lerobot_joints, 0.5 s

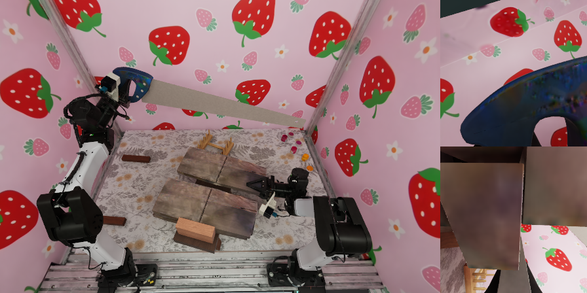R joints -1 91 26 50 -83 -105, 276 -147 176, 15 99 -1, -1 1 100, 19. L joints 8 98 90 37 32 18, 500 293 520, 81 -41 42, -17 -85 -50, 27. Camera -122 -29 871, 66 0 -75, 0 -100 0
{"right_j1.pos": -1.4, "right_j2.pos": 91.0, "right_j3.pos": 25.8, "right_j4.pos": 49.8, "right_j5.pos": -83.4, "right_j6.pos": -105.3, "right_grip.pos": 20, "left_j1.pos": 7.8, "left_j2.pos": 97.8, "left_j3.pos": 90.2, "left_j4.pos": 36.9, "left_j5.pos": 31.8, "left_j6.pos": 17.6, "left_grip.pos": 28}

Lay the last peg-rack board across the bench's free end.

{"right_j1.pos": -1.3, "right_j2.pos": 91.2, "right_j3.pos": 25.9, "right_j4.pos": 48.8, "right_j5.pos": -84.9, "right_j6.pos": -104.8, "right_grip.pos": 0, "left_j1.pos": 7.8, "left_j2.pos": 97.8, "left_j3.pos": 90.2, "left_j4.pos": 36.9, "left_j5.pos": 31.8, "left_j6.pos": 17.6, "left_grip.pos": 0}
